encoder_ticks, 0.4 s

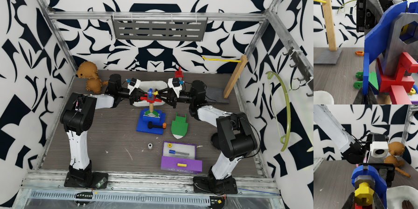R joints 18 98 53 44 -65 -1, 348 -28 259, 11 99 -1, 99 -11 0, 21. L joints -15 119 68 38 82 12, 384 26 190, -13 -99 -3, -99 13 1, 5. Camera -169 -36 925, 56 2 -82, 4 -100 0
2256,3158,2649,2554,1304,2040,21,1875,3403,2824,2480,2979,2181,5

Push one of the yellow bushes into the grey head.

2260,3164,2657,2552,1307,2041,0,1875,3403,2824,2480,2979,2181,2
